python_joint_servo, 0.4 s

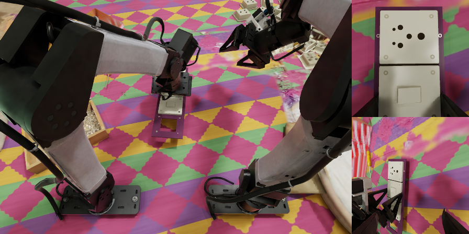R joints -13 95 77 -56 -38 2, 366 -169 171, 35 55 -76, -4 -80 -60, 75. L joints -34 99 58 -25 -11 -26, 337 6 54, 45 -6 -89, -10 -100 2, 74. Camera -86 1 565, 52 -1 -85, 0 -100 1
right.servo_j([-0.228, 1.665, 1.345, -0.981, -0.656, 0.027])
right.gripper.move(0.075)
left.servo_j([-0.590, 1.727, 1.013, -0.444, -0.195, -0.450])
left.gripper.move(0.074)

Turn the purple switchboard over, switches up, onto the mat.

right.servo_j([-0.242, 1.644, 1.368, -0.989, -0.661, 0.011])
right.gripper.move(0.076)
left.servo_j([-0.561, 1.761, 1.000, -0.411, -0.239, -0.503])
left.gripper.move(0.058)
